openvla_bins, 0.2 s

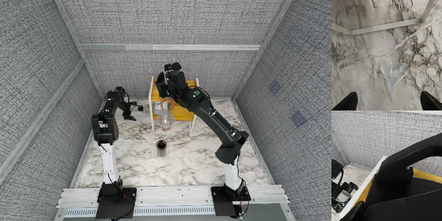R -5 -136 719, -34 -43 84, 93 -26 25, 59. L -215 28 985, 43 45 78, -13 89 -44, 82. Camera 882, 1 -65 -76

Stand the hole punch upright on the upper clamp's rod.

127 129 129 128 129 128 52 127 130 132 128 130 133 225
